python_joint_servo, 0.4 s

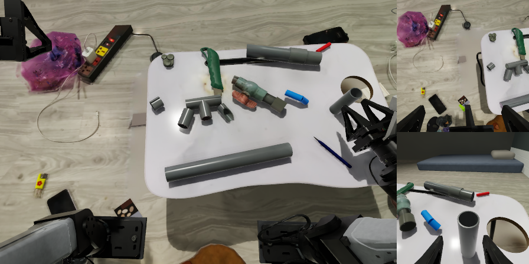R joints -53 103 18 52 -70 -29, 292 -350 76, 92 34 -18, 34 -94 -4, 51. L joints 12 76 97 -85 7 12, 267 266 309, 45 -3 -89, -4 -100 2, 95. Camera 53 -3 556, 34 3 -94, 3 -100 -2
right.servo_j([-0.920, 1.792, 0.313, 0.915, -1.228, -0.508])
right.gripper.move(0.051)
left.servo_j([0.209, 1.323, 1.686, -1.483, 0.127, 0.214])
left.gripper.move(0.095)

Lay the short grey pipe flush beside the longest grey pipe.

right.servo_j([-0.852, 1.904, 0.319, 1.143, -1.130, -0.409])
right.gripper.move(0.050)
